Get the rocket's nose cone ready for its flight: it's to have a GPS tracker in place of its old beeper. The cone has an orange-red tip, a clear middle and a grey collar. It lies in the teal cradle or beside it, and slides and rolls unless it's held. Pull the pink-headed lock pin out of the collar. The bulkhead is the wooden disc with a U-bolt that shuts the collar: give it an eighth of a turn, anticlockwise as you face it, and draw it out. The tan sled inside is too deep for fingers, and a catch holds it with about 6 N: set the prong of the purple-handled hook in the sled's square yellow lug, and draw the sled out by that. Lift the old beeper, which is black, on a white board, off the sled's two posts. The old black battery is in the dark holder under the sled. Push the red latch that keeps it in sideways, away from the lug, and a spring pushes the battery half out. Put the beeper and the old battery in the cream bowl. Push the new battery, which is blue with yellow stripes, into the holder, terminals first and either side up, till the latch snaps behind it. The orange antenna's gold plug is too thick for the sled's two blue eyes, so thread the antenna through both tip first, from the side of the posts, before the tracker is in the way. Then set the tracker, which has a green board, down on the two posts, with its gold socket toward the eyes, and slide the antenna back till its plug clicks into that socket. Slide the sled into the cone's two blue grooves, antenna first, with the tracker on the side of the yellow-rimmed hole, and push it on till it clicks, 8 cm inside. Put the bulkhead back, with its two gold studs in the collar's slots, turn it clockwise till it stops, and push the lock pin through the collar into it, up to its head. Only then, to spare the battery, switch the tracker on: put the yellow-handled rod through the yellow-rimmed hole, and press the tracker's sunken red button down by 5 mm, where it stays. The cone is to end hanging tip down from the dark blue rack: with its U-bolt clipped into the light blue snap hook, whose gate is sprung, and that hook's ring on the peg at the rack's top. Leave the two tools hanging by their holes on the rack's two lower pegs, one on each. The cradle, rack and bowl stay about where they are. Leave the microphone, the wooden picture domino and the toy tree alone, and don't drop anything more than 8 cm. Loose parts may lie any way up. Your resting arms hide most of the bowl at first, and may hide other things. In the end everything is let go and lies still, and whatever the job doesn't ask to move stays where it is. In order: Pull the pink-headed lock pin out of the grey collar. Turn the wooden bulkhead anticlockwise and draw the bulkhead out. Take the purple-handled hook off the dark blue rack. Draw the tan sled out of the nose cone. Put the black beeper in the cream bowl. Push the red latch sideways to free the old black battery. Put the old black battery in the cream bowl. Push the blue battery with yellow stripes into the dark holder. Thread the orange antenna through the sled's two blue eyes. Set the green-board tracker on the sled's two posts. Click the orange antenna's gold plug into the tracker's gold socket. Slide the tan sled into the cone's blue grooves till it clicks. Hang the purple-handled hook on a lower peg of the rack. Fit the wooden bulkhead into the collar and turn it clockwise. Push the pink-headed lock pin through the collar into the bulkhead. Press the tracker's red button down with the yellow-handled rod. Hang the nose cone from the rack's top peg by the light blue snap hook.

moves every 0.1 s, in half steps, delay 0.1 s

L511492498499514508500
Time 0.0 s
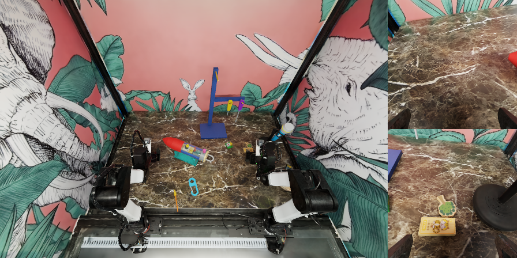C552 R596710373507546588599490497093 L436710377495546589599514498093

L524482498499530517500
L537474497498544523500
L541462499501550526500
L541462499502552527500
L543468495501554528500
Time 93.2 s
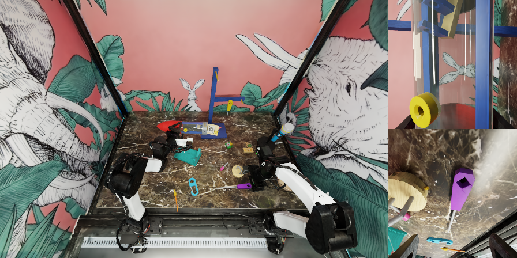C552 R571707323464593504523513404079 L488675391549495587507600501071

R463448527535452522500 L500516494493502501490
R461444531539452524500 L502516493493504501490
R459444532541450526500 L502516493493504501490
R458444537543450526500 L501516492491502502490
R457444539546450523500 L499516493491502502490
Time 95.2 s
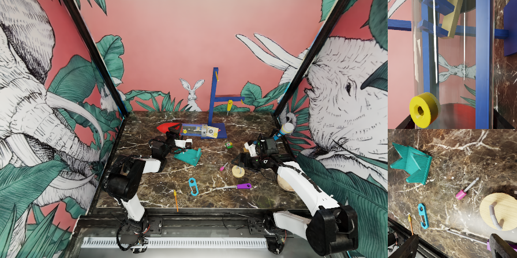C552 R560693342443576530581559505079 L487679389551503586506600492071

R456440538559450513500 L499502498497500500490
R456440535559450513500 L500502500
R458442537560450512500 L499502498
R455444536562450510500
R455450536562450510500 L499502498497502500490
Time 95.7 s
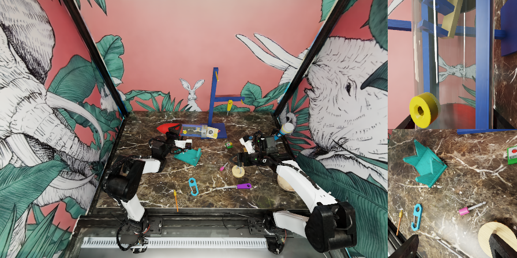C552 R558690348438569536578550538079 L487679389551505586506599491071

R455452534563450509500 L499502498
R455452528563450509500
R456450525562450507500 L502502499497500500490
R456448522562452507500 L502504499
R456448519561452506500 L502504499
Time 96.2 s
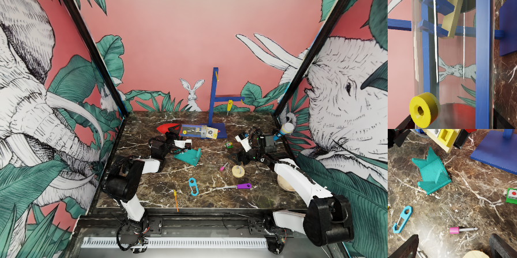C552 R555688355433561542569531566079 L487680389551506586506599490071

R456446519562452507500 L502502499497500500490
R456446517562452505500 L502504499
R458446518562452505500 L502504499496500501490
R458444515564452503500
R458444515564452503500 L499502498
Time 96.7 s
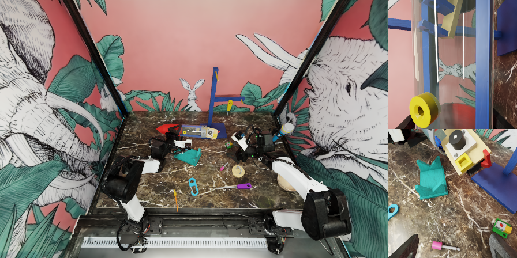C552 R552685360428553545556505583079 L487680389551508586506599488071

R459442514564454503500 L499502498497500500490
R459440514566454503500
R461440516566454503500
R459440514568454502500 L500502500497502500490
R461440513567456501500 L500502500
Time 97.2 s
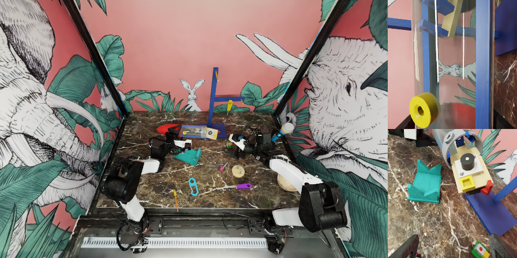C552 R549684365424545546539475589079 L487681388551509585506599486071

R462436514568456499500 L499502498
R462434514569456501500 L499500498498502501490
R462432514569456501500 L499500498
R464432513571458500500 L499500498497502500490
R463426516571458500500
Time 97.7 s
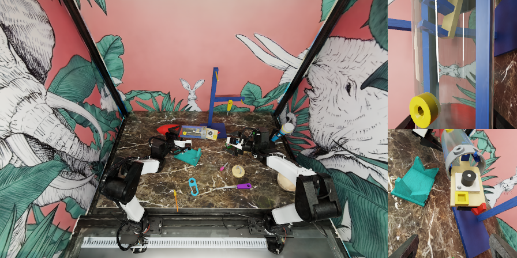C552 R546682370420537547522446581079 L487681388552510585505599485071

R462422517572460498500 L497502500
R457430521561466500500
R455442515551472501500
R458454510537476503500
R463462503525480505500 L501498502
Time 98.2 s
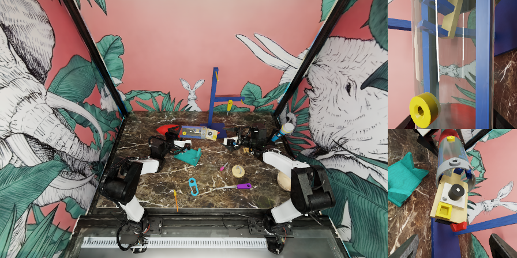C552 R542678376417529547509424565080 L487681388552511585505599484071

R469464501519482507500 L501496502
R469468498515484508500 L501496504501498502490
R469470495513484510500 L501494504
R468470496511484509500 L501492504
R470472496509484511500 L501490507506498500490
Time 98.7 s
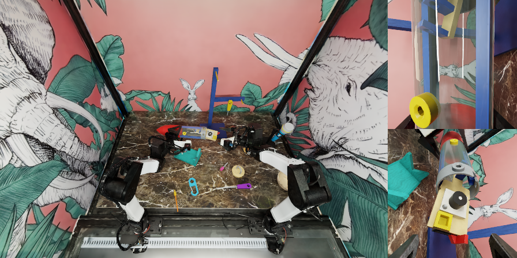C552 R538679377416529545507422562080 L487682388552512584505598483071

R473470497508484509500 L501488507506498500490
R478466496509486511500 L501488507506498500490
R482462494509486511500 L501488507506498500490
R483462493509486511500 L501488507506498500490
R485462492509486511500 L501488507506498500490
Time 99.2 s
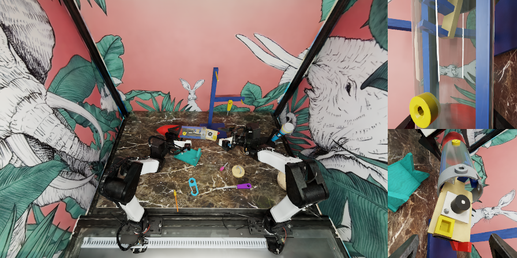C552 R536680377415529545506422562080 L487682388552512584505598483071

R485464492508486509500 L501488507506498500490
R484466490508486509500 L501488507506498500490
R487476488504488507500 L501490504
R490488488502490506500 L501494504
R494496490500492503500
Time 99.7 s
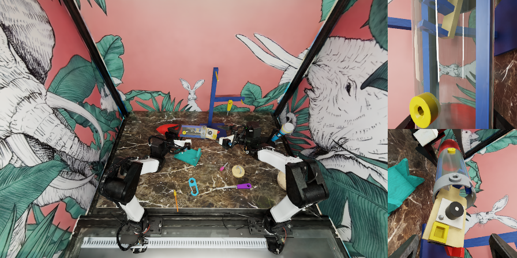C552 R535676378413524543507419559080 L486681389552511585505599484071

R498500494
hold
L500506500
L500506500
R501504502 L500508500
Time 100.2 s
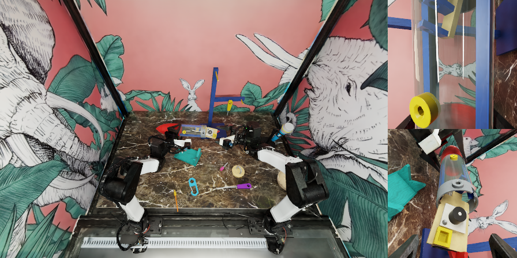C552 R534675376411522540506419559080 L486680389551509585505599486071

R501504502 L502508499
R501504502 L502508499
L500508500
L500506500
L500504500
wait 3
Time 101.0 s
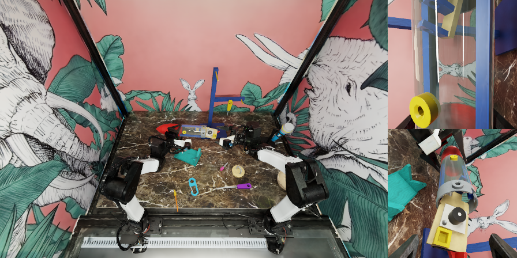C552 R534675376411523540506420559080 L486680389551510585505599486071

R490512506500516506500
R479522510498528510500
R481524509498526513500
R485512516499522511500
R491490526505518512500
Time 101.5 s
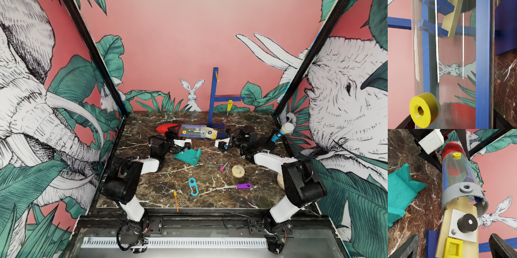C552 R530679376414522545511421560080 L486680389551510585505599486071

R491478526508516509500
R492480518507510508500
R489482515505506506500
R490484516505504506500
R487486516504504505500
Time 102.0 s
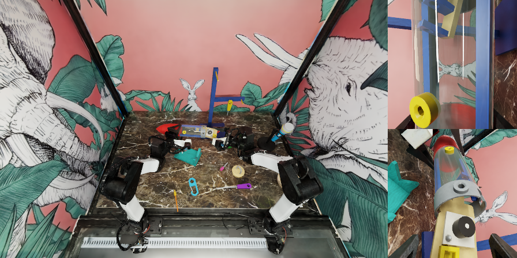C552 R528679379416520551517421558080 L486680389551510585505599486071

R489488512504504505500
R488488508504502505500
R490490506
R492490507
R494488505
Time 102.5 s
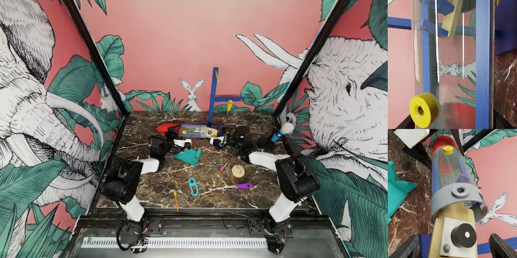C552 R526679381416520551517420558080 L486680389551510585505599486071

R498486504504502505500
R498484504504502505500
R498486504504502505500
R498486504504502505500
R500488503
R500492503
